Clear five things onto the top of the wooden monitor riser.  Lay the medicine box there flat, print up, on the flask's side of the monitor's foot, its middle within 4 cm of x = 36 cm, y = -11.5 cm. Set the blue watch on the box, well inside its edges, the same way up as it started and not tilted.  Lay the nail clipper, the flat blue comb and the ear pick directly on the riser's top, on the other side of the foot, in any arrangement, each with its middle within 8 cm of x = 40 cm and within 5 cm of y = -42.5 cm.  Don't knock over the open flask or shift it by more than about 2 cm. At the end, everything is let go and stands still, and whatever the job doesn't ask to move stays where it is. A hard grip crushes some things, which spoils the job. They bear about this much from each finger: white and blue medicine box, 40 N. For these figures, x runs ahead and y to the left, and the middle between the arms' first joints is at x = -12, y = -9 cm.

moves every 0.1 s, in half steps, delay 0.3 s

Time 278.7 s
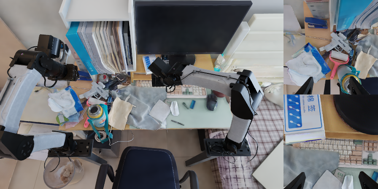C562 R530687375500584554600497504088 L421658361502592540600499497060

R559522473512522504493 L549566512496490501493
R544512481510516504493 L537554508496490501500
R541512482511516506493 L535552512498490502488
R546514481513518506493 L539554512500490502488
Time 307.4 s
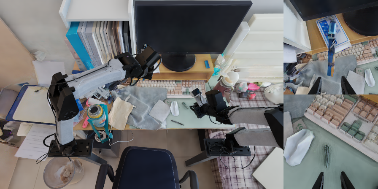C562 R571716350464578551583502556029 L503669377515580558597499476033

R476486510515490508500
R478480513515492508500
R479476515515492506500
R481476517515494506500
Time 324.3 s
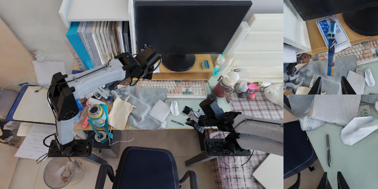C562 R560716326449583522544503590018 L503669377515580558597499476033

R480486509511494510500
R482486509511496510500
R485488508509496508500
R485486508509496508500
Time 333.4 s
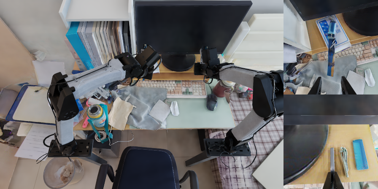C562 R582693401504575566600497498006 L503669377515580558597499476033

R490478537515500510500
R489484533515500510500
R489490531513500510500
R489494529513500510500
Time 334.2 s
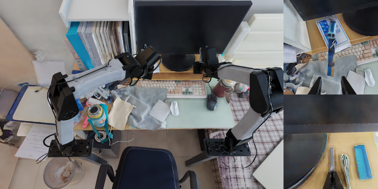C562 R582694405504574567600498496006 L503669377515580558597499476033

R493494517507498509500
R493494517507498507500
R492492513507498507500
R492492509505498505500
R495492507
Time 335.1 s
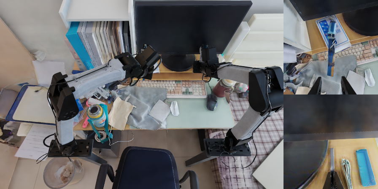C562 R582695406502572569600500497006 L503669377515580558597499476033

R500494502
R500494502
R500494502
R500494502
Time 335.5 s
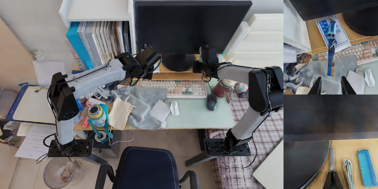C562 R582695406501572569600501497006 L503669377515580558597499476033

R500494502
R500496502
R500496500
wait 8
R500496500500502500514
R500496500500500500511
R500496502500500500505
hold
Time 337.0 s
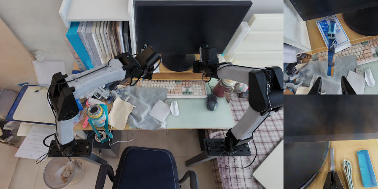C562 R582694407501572569600501497008 L503669377515580558597499476033

R498496502
R500496502
R500492498
R499488494
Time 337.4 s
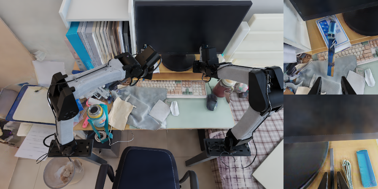C562 R582694407502572569600501497017 L503669377515580558597499476033

R498474486
R498460475
R503446458
R505444442496498501500
R508448422490496500500
R512456411486492500500
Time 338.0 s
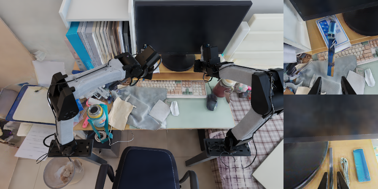C562 R582690405501571570600502496017 L503669377515580558597499476033

R514464403482490499500
R514470401478488498500
R510492427480490497500
R502512452482492497500
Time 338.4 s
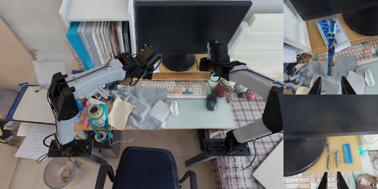C562 R584676396500569572600503497017 L503669377515580558597499476033

R498526475484494497500
R497526483486494498500
R496522489490494498500
R495518493492494499500
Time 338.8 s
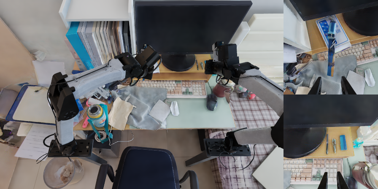C562 R586671387499572569600503499017 L503669377515580558597499476033

R495516495494496499500
R496514497
R498510498
R500506498
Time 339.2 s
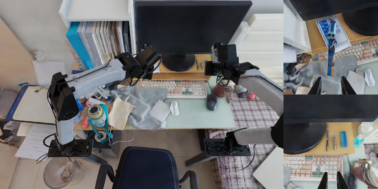C562 R586672386498574567600502501017 L503669377515580558597499476033

R500504500
hold
hold
hold
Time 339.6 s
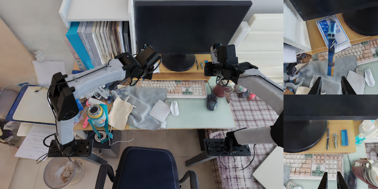C562 R585673385497576565600502502017 L503669377515580558597499476033

hold
hold
hold
hold
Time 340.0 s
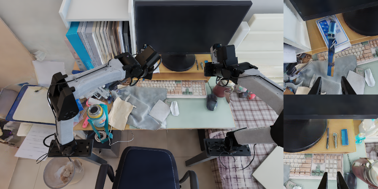C562 R585674385498576565600502502017 L503669377515580558597499476033

hold
hold
hold
hold
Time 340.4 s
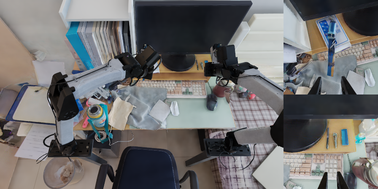C562 R585674385498576565600502502017 L503669377515580558597499476033

hold
hold
hold
hold
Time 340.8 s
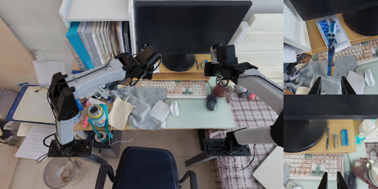C562 R585674385498576565600502502017 L503669377515580558597499476033

done
